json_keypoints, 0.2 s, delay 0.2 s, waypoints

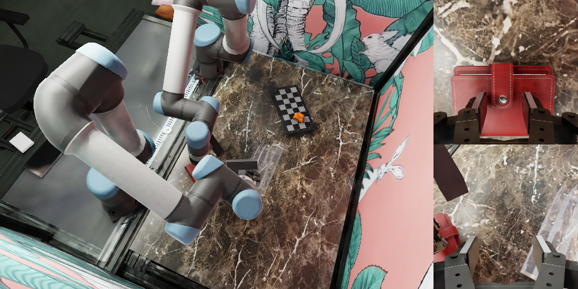R 379 -138 183, -31 56 -77, 88 48 0, 49. L 231 -138 42, -1 -1 -100, 85 -53 0, 34. Camera 488 -523 1135, -20 42 -89, 90 44 0
{"right": {"points": [416.7, -205.5, 274.5, 349.0, -154.5, 182.8, 410.0, -121.4, 182.4]}, "left": {"points": [231.3, -137.9, 162.2, 253.6, -152.6, 42.2, 207.8, -124.3, 42.3]}}

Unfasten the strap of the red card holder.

{"right": {"points": [416.3, -205.7, 274.6, 349.0, -154.1, 182.9, 410.0, -121.3, 182.7]}, "left": {"points": [230.9, -136.3, 159.1, 249.0, -148.7, 39.1, 212.1, -125.2, 39.1]}}
